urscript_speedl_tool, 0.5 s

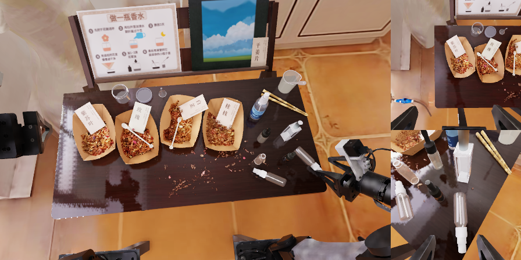R 355 635 137, -50 68 53, 77 9 63, 53. L -316 403 151, -4 89 46, 100 -1 9, 92. Camera 701, 0 93 36, 100 0 0

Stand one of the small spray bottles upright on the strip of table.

speedl(in_tool([-0.005, 0.003, 0.010, -0.01, 0.00, 0.00]), a=5) # right
rq_move(110) # right
speedl(in_tool([0.000, 0.000, 0.000, 0.00, 0.00, 0.00]), a=5) # left
rq_move(0) # left
